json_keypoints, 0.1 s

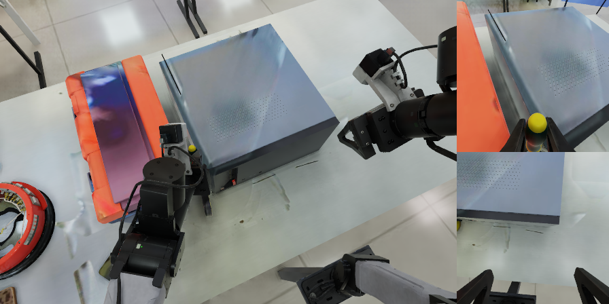R 254 -310 291, 45 5 -89, 9 -100 -1, 89. L 365 -5 205, 72 -47 -51, -44 -88 18, 23. Camera 135 15 713, 37 -16 -91, -40 -92 0
{"right": {"points": [200.7, -315.6, 398.3, 249.7, -255.0, 291.9, 259.1, -364.0, 290.5]}, "left": {"points": [278.1, 51.1, 266.4, 355.0, -24.2, 209.1, 374.1, 13.5, 201.4]}}

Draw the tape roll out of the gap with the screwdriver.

{"right": {"points": [200.6, -315.6, 398.3, 249.6, -254.7, 291.8, 259.2, -364.6, 290.5]}, "left": {"points": [271.0, 55.0, 265.6, 354.3, -8.4, 206.2, 362.8, 9.3, 202.5]}}
